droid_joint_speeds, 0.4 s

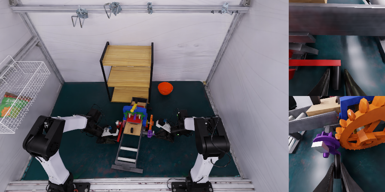R joints 2 103 46 -27 -57 -69, 276 -151 35, 3 84 -54, 97 -16 -19, 17. L joints -15 104 51 -32 46 81, 258 111 21, -12 -72 -69, -99 16 1, 34. Camera -139 -67 873, 66 0 -75, -1 -100 0

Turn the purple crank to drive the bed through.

[-0.01, -0.05, 0.19, -0.26, 0.00, -0.03, 0.83, 0.00, 0.00, 0.00, 0.00, 0.00, 0.00, 0.63]
